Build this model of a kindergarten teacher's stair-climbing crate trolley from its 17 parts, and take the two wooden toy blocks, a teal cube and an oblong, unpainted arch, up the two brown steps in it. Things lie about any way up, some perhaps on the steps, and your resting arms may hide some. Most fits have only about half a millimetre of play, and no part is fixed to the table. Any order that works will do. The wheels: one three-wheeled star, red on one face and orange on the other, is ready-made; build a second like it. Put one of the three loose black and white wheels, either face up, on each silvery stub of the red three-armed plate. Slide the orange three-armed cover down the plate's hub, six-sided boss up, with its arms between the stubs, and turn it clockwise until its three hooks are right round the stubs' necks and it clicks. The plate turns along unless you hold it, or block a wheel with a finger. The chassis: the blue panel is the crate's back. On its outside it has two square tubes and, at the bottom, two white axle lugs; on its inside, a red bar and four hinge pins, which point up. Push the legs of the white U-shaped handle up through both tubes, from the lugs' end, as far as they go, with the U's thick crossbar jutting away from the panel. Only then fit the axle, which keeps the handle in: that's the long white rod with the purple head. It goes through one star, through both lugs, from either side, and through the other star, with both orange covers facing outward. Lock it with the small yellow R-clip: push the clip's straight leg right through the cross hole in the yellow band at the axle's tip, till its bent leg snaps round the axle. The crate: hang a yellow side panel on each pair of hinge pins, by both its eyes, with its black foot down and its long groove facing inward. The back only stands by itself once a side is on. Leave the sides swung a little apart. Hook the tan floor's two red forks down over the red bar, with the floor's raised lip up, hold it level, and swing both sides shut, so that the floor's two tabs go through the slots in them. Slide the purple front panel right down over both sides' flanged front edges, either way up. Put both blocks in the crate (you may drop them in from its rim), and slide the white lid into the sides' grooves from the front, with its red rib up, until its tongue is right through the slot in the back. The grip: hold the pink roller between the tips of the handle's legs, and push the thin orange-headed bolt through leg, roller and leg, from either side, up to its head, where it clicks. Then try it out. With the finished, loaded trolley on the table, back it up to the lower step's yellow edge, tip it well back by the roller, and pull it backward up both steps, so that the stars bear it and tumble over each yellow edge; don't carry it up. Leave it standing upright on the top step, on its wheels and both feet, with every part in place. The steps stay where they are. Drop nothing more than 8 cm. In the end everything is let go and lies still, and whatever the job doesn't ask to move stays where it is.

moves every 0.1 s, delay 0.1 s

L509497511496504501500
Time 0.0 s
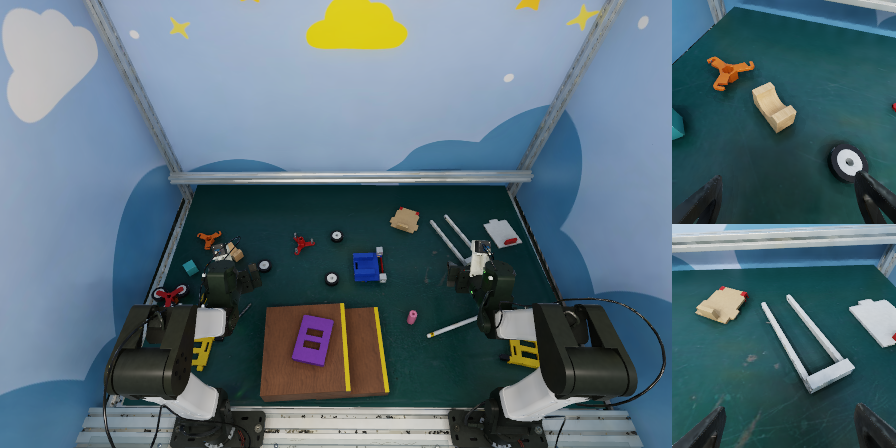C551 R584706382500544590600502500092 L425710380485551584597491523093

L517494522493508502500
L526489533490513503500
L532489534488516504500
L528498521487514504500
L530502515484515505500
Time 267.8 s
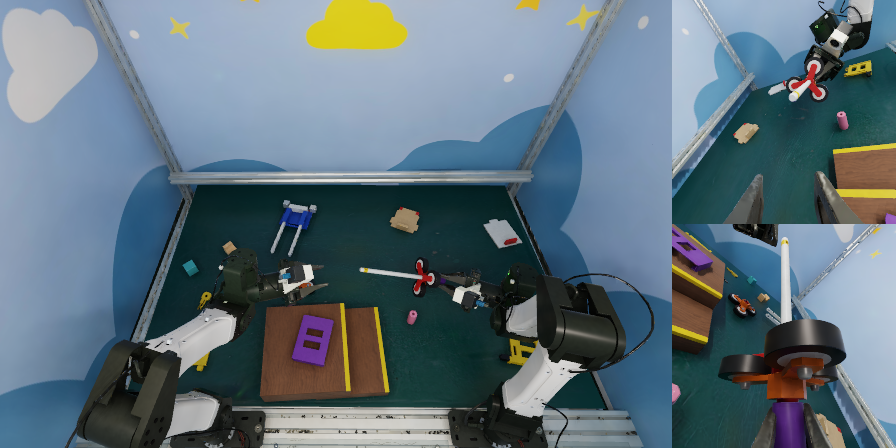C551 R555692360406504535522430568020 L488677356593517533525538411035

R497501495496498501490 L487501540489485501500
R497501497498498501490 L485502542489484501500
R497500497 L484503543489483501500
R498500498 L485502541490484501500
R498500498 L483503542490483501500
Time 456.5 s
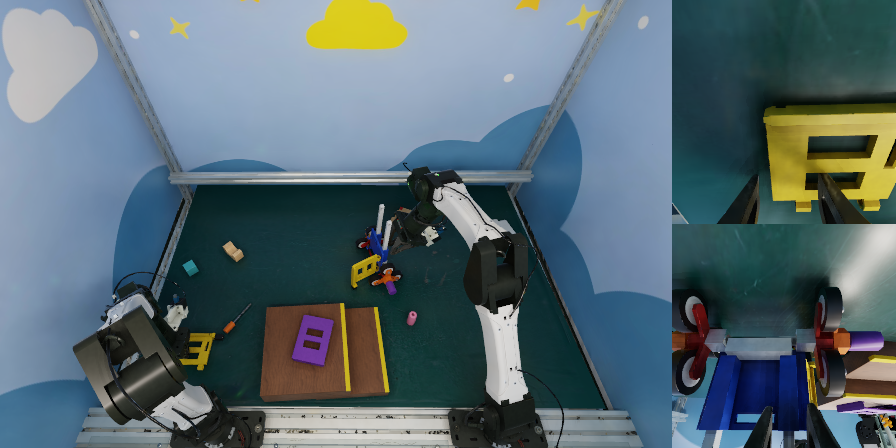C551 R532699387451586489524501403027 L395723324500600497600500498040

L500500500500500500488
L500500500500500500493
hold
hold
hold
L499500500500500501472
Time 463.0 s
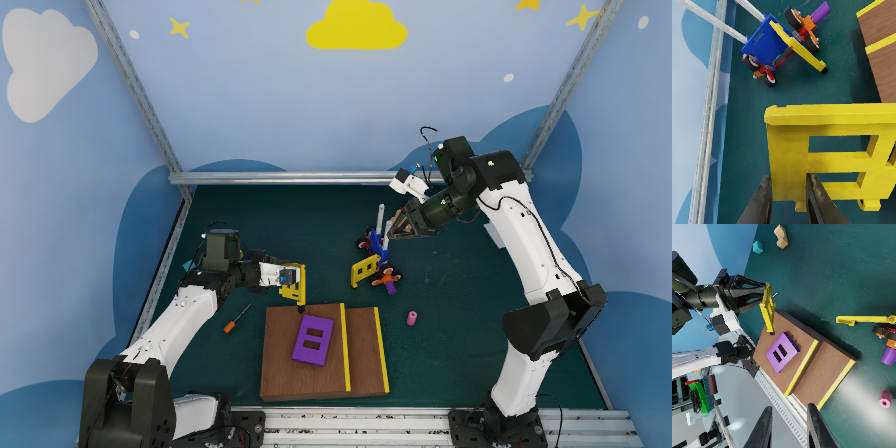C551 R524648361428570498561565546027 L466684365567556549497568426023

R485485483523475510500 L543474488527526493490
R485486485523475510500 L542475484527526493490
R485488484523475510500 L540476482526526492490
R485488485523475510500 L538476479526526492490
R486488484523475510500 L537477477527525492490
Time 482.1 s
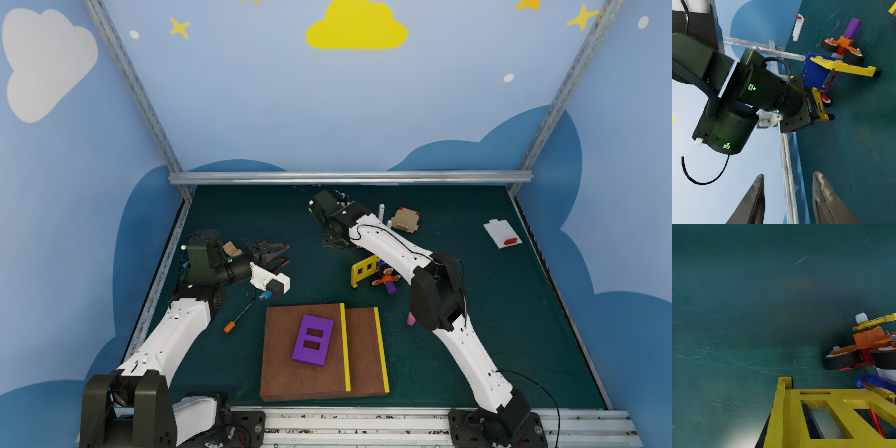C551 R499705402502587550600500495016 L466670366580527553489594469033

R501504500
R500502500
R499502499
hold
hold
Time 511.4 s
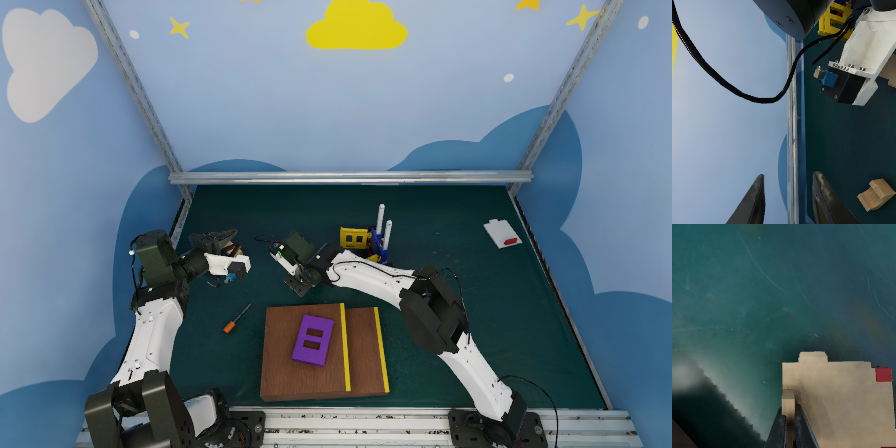C551 R467713373466586538561490578008 L436666374557527577501594467033

R501527513504501497492
R501524513504501498492
R502524513504501497492
R502524512504501497492
R502522512504501497492
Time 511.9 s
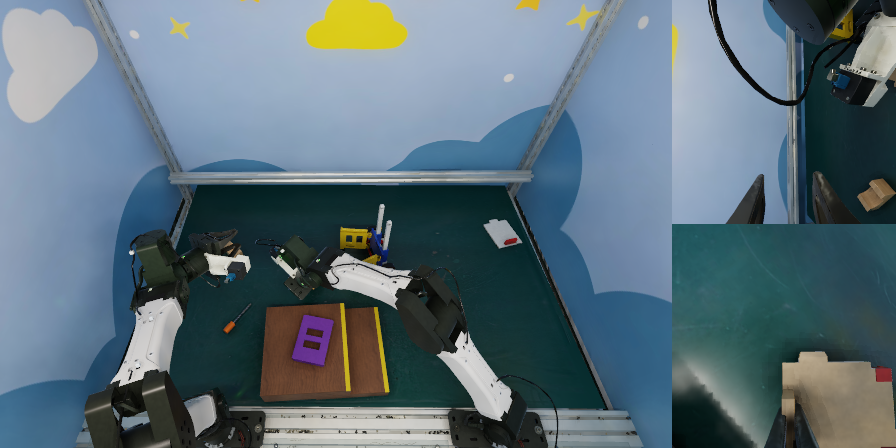C551 R467716373466586538561490578008 L436666374557527577501594467033

R503521512503501497492
R503520512503501497492
R503519512503501497492
R503519512503501497492
R502519511503501497492
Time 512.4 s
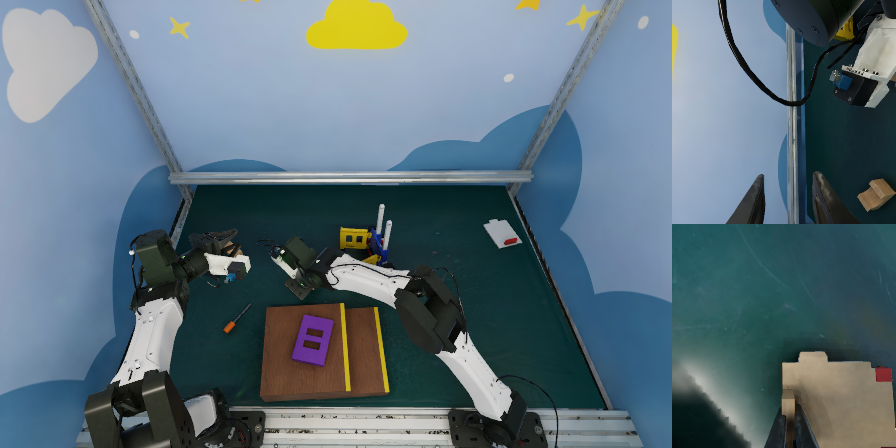C551 R466717374465586538561490579008 L436666374557527577501594467033

R503516510503501497492
R502508508503501498492
R501501505
R502500503
hold
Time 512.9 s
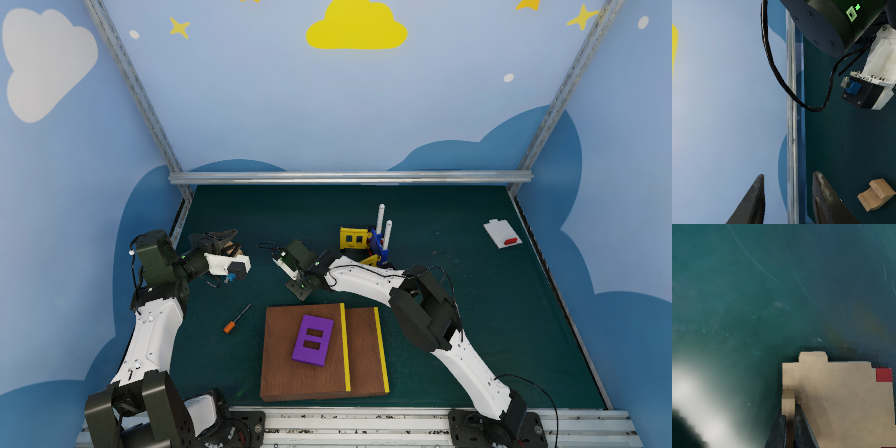C551 R467721376467586540561487578008 L436666374557527577501594467033

hold
hold
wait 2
R499500499500500500514
R500500499500500500514
R500500499500500500511
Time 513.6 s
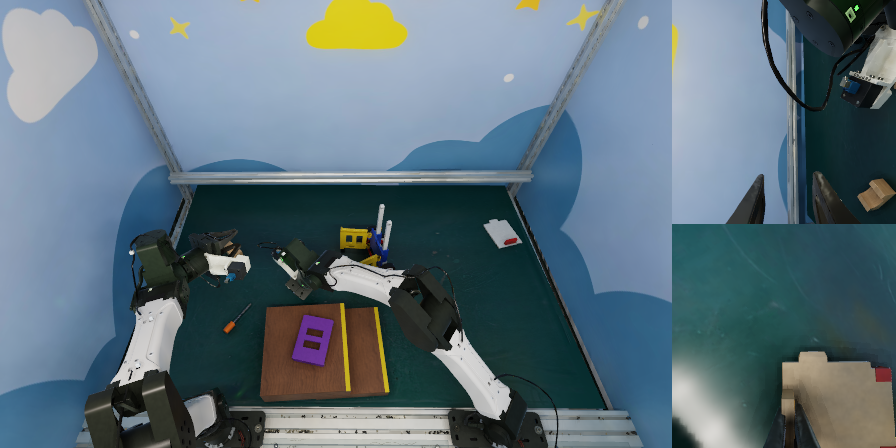C551 R467721376468586541561486578014 L436666374557527577501594467033

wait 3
R500497497
R500494494
R501490493
R503485492
R505477491
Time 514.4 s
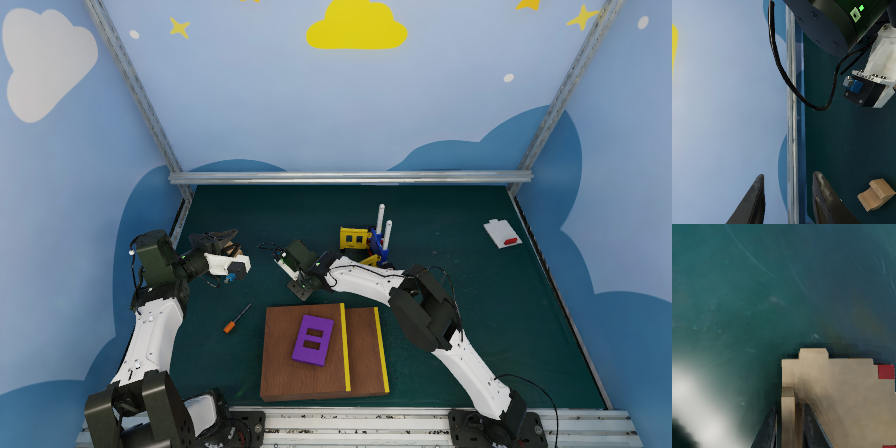C551 R468722376469586540561486578020 L436666374557527577501594467033

R506471489
R504471490
R501472493
R500477493
R500481493
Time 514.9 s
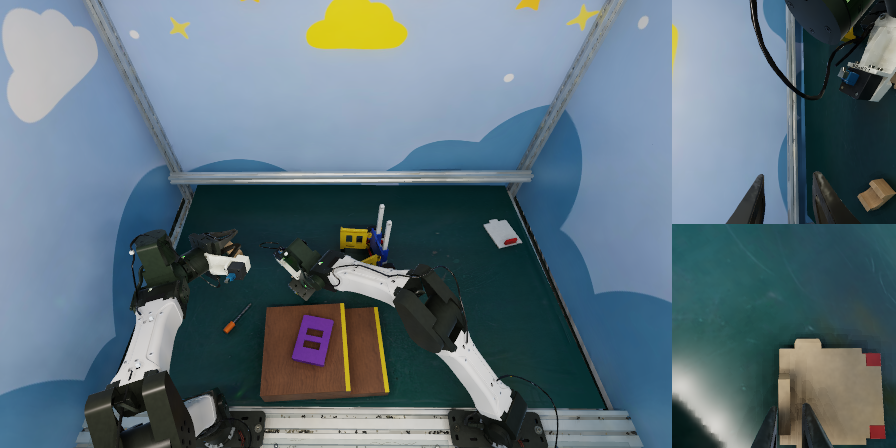C551 R470720375469586541562486577020 L436666374557527577501594467033

R500483493
R500482493
R499483494
R499487496
R500495498
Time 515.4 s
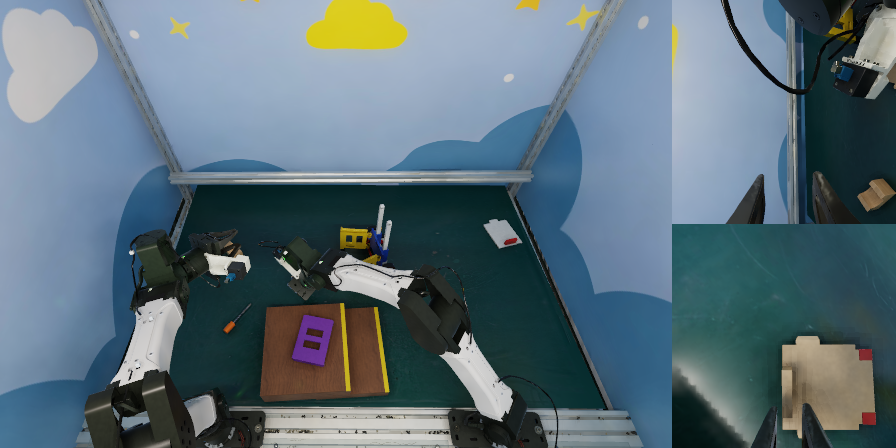C551 R469714373468585541561486578020 L436666374557527577501594467033

R501502500
R501505500
R501504501
R500504501
R500504501
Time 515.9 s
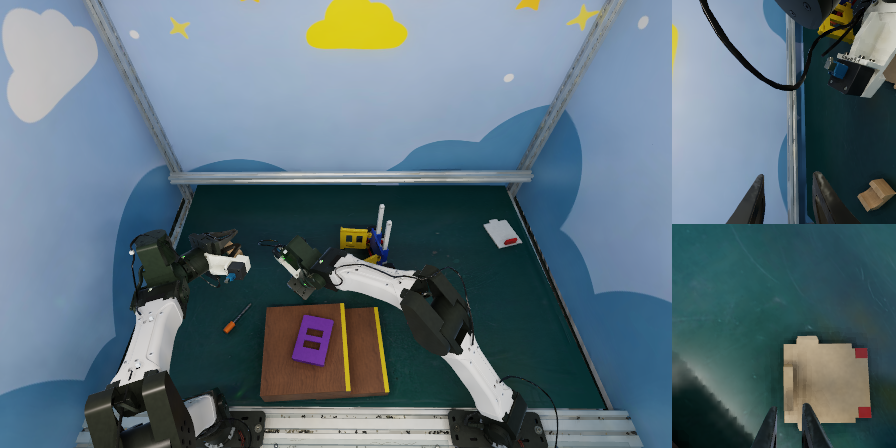C551 R470714373468586541562486577020 L436666374557527577501594467032

R500504501
R500503501
R500503501
R500503501
R500503501
R506489500 L504505501496499497500
R511475499500502500500 L508511501492497494500
R511474499 L509511501491497493500
R515460502501503501500 L510514501489497492500
R519450507502504502500 L510517501486496490500
R521447510502505502500 L510519501485496490500
R524444515502506503500 L511520500484495490500
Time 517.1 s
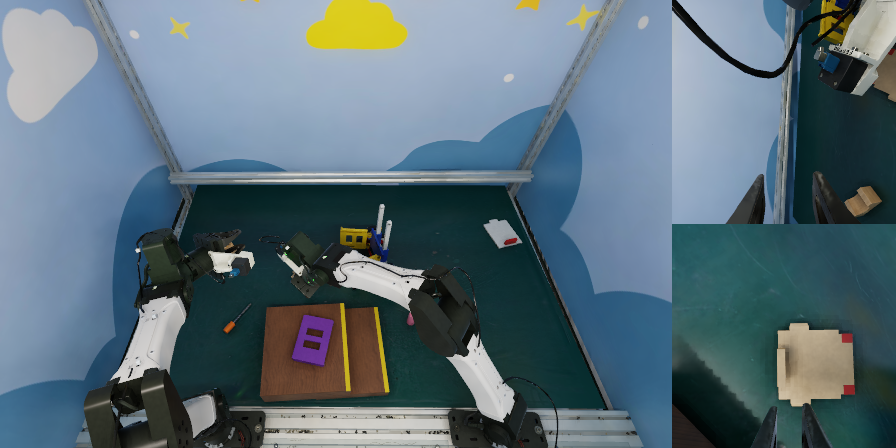C551 R475707372471587540563486576020 L439668375557530577510590458033

R525442516502506503500 L511521499483494489500
R527443515502506502500 L512522499482494489500
R520455510501504502500 L509520498485495491500
R521456508501504502500 L509521497484495491500
R524456507501504501500 L509521497484495491500
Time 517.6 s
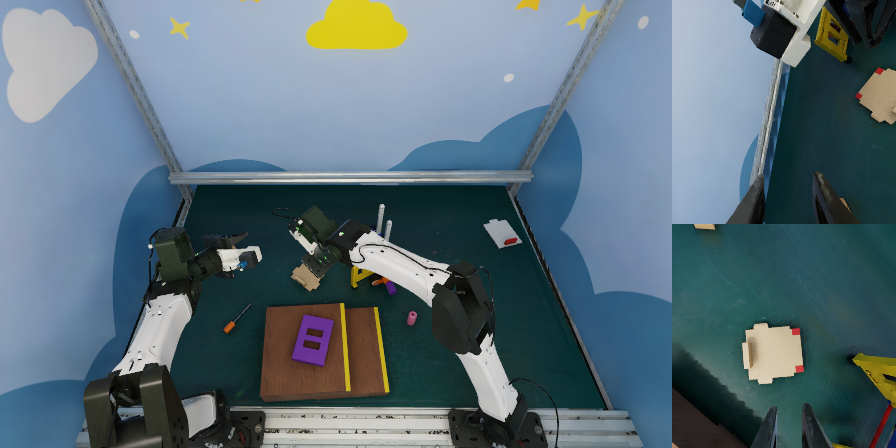C551 R482693378473586543568486572020 L442672376556535575520582447032

R528451509501505502500 L512524497482494490500
R532445511502506503500 L513526496480493490500
R534443510502506503500 L514527496478492489500
R528452506502505502500 L512524495481493491500
R518466501501503502500 L512526495480491490500
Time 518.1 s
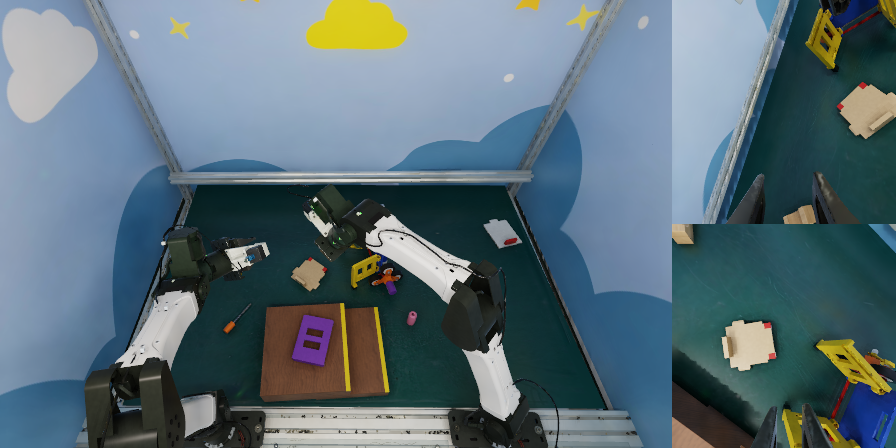C551 R492681382476586545573486567020 L446678376555542572531570435032

R510479497 L513527495478490490500
R506486497 L516530494476489489500
R504485499 L516533493474488489500
R503484500 L515532492475486490500
R502483500502500503500 L515531492475485491500
